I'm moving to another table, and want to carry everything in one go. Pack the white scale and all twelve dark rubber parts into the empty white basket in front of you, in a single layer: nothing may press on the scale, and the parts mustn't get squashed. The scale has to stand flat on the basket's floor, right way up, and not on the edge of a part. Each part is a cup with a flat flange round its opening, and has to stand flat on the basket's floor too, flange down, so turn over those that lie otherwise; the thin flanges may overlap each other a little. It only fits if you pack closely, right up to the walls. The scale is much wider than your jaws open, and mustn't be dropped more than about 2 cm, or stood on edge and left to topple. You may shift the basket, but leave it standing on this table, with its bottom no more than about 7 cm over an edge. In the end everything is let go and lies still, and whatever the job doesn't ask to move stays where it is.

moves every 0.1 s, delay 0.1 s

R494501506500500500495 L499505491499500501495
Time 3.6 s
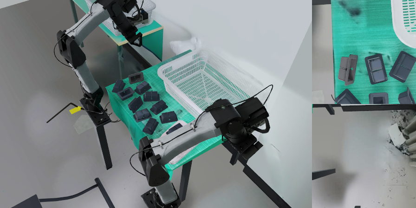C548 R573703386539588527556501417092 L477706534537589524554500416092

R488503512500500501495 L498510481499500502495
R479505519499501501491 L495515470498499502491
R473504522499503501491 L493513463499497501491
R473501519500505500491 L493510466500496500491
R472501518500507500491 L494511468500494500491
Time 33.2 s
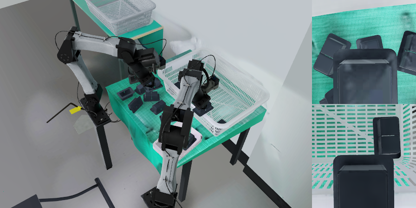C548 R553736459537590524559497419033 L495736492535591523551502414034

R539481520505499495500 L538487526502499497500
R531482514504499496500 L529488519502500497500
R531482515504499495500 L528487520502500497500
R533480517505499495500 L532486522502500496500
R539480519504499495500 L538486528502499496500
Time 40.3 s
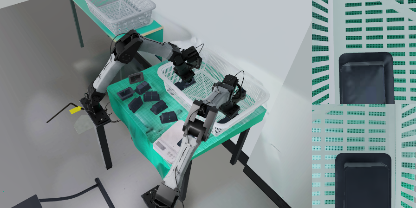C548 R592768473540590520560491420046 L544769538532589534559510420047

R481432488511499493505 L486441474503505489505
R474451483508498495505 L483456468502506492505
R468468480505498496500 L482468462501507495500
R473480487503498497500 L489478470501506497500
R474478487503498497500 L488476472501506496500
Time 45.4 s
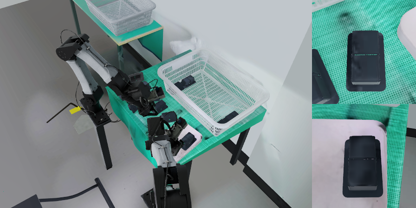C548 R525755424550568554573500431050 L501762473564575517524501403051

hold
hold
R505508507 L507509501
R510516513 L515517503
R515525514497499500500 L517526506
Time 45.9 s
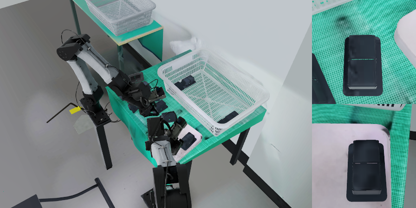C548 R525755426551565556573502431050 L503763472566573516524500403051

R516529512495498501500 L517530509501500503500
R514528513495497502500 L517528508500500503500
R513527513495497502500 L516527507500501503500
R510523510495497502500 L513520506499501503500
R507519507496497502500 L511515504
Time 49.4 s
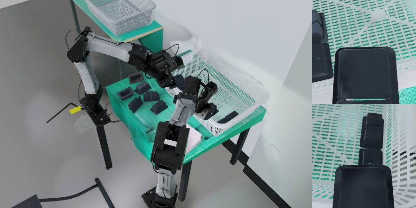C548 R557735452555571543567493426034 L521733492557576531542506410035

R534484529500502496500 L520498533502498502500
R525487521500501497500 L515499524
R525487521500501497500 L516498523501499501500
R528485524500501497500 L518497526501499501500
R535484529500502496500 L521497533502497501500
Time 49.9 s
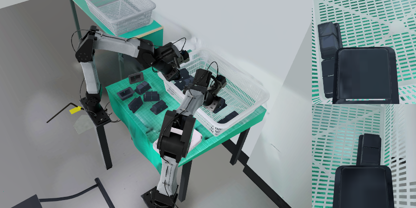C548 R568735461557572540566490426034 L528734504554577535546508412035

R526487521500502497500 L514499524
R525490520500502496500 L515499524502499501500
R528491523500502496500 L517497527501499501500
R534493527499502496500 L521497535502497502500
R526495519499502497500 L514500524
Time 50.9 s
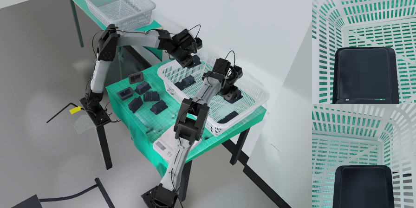C548 R591742479559574533563484424034 L543735529547577542554513417035

R524509512499503495500 L519517517502497502500
R529513515499503495500 L524523521502496503500
R523511510499503496500 L517519518502496502500
R519510504499503496500 L514521518502496502500
R517505503500502496500 L514518519503496501500
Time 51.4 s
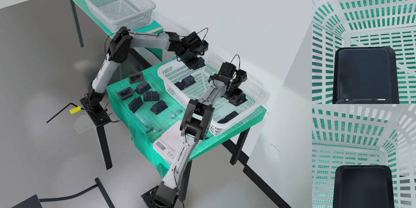C548 R599753484559575530562481424034 L551744536543579543556515418035

R517501505502502495500 L516518520504496500500
R517501505502502495500 L512520518503496502500
R512498503501501496500 L507514512503497502500
R508494503501501497500 L505510511503498500500
R505488504502501496500 L503507510503498500500
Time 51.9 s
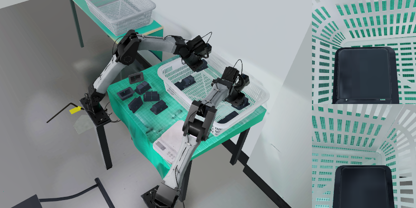C548 R603759484560575529561480424034 L556752541541579545558516420035

R504486505503501496500 L502509511
R503487504503501497500 L501512510
R503488503502501497500 L502511509
R503488503502501497500 L503508508
R502490502502501497500 L503506508
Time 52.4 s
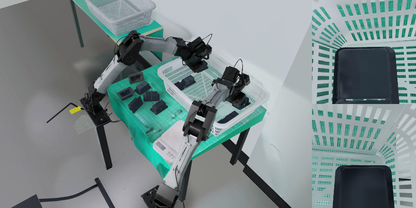C548 R604758485561574530561480424034 L557756544540579546558517420035

R501494501 L503506508
R501496499 L502505507
R500497498 L501504505
R500498499 L501501503
R500498499 L501500503
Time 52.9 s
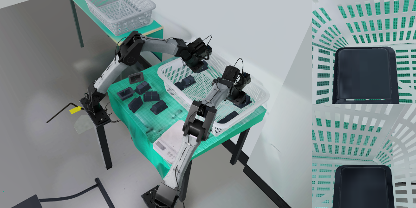C548 R605756485563572530560480423034 L558758545540579547558517421035

R500498499 L501500503
L501501503
L501501502
L500501502
hold
hold
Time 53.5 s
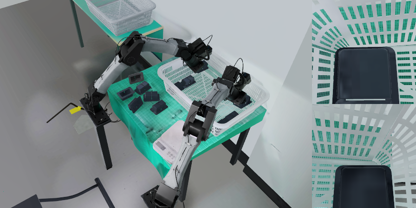C548 R605756485563572530560479423034 L558758546540579547559518421035

hold
hold
hold
R499498500
R499497501
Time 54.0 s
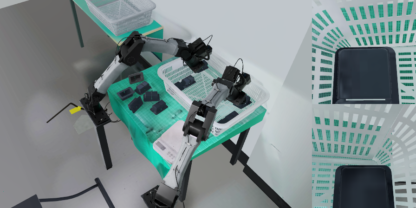C548 R605757485563572529560479423034 L558758546540578548559518421035

R500497500
R500496500
R500496501
R504504503 L502509502500500501500
R510512504500501501500 L503518504500500503500
R512520506 L503526505500500505500
R514530508 L502529506500500505500
R511546504497500503500 L500525506500500504500
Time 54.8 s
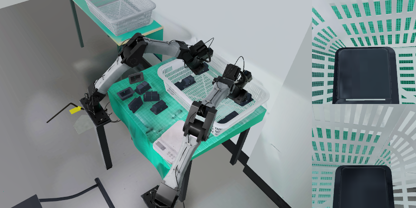C548 R606753486564570531559481422034 L560763547538579548558520421035

R508553502495500504500 L500520506
R506548502496499503500 L500515506
R505543503497499503500 L500515506
R505542501497499503500 L498518505
R505548499495499504500 L497521505
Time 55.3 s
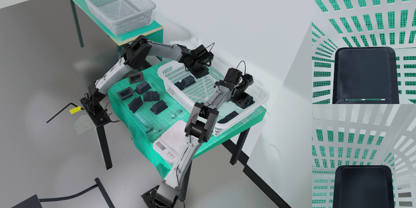C548 R610760487565569531558481421034 L561770549537579548558520421035

R503547499495499504500 L496517504
R501543499495499504500 L495512502
R500535500496499504500 L494509501
R499531499496499504500 L494509501
R499531500496498504500 L494510501
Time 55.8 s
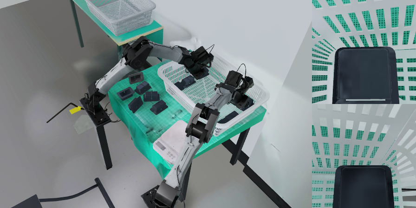C548 R611764487565570530558480421034 L562773550537579548558521421035

R499531500496499504500 L494509501
R500527500497499503500 L494509501
R500517499 L494509500
R500504500500499501514 L496507500499500502514
R500499500500500500513 L500501497499501500513
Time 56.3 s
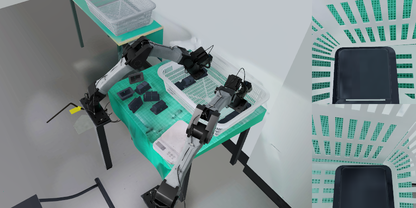C548 R610772487562573528560479423036 L560775551535580548559522422038

R501499500501500500508 L502498495500501499507
L502498495
L502496496
L503495497
R500490501501500499500 L504485498501501497500
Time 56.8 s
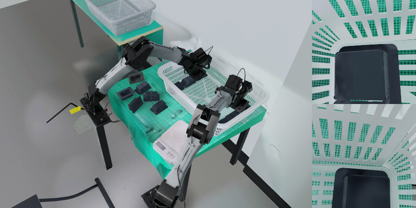C548 R611772487562573529560480422046 L559776551535580548558522422047

R500481502502500498500 L505475500501500495500
R501463503505500496500 L505458501502500492500
R502446503508500495500 L507440501503500489500
R492430497510500497500 L498424493501501487500
R482417491512499499500 L489416485498501487500
R485430493511499500500 L489435486497501490500
R480444491510500503500 L486451483494501492500
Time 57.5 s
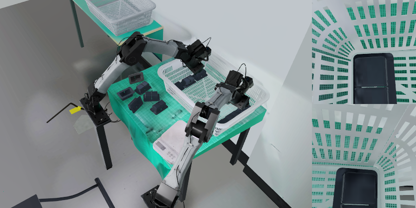C548 R609759485562571533560483422046 L558759549542577549559517421047

R472464486508499507500 L479468477491501495500
R465473480506499511500 L472472472488501497500
R471472484506500509500 L480469477490500495500
R471465484508500508500 L482463476491500493500
R469465481508500509500 L479465472490501493500
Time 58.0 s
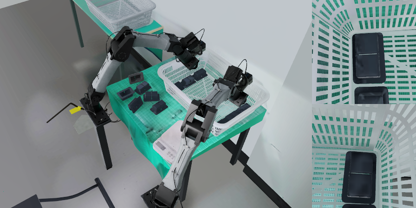C548 R601749479556574538562493422046 L550750542544580540559508420047

R464466476508499511500 L473468466488501495500
R471470482508499508500 L481471471490501494500
R471473479508499508500 L483473468490501494500
R469479474507499510500 L479479464489501495500
R466480469507499512500 L475481458487501496500
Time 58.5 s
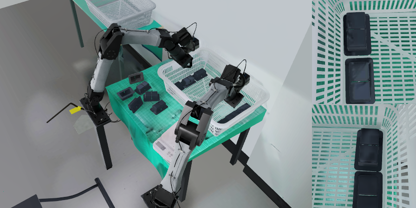C548 R590741471547577543564504423046 L541743533547583531558498419047

R474480476507499509500 L481481466489501495500
R476482473507500509500 L483482466490500494500
R474487469506499510500 L480487463489500495500
R471490464506499512500 L477489457488501496500
R476488472506499509500 L482487465489501496500
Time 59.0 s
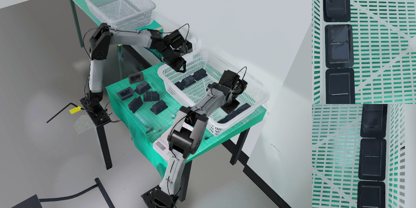C548 R581738459536581547564516425046 L532740520549585520557487419047

R475489472506499509500 L482487465489500496500
R473492468506498510500 L480490462489500496500
R471494463506498512500 L476492456488500497500
R476492471506499509500 L481490465489500497500
R474492473506498509500 L481490467489500497500
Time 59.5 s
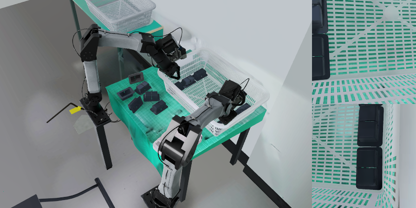C548 R573737446526582551562527426046 L524739506551586509554476420047

R471495469505497511500 L478492464488500497500
R470496463505498512500 L475494458487500497500
R475493473505497509500 L480492466489500497500
R474493474506496508500 L481492467489499497500
R472496470506496509500 L479493464488499497500
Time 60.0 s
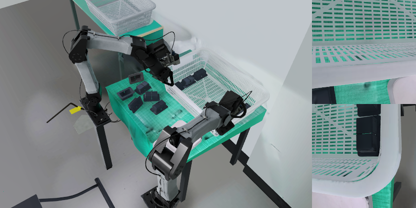C548 R566736434516582555558538428046 L517738493553585498552466422047

R469498464505496511500 L476493458487500497500
R474495474505495508500 L482491467489499497500
R474498476506494508500 L483494468488499497500
R472503472506494510500 L481498466487499498500
R469506467507495512500 L477500460486500498500
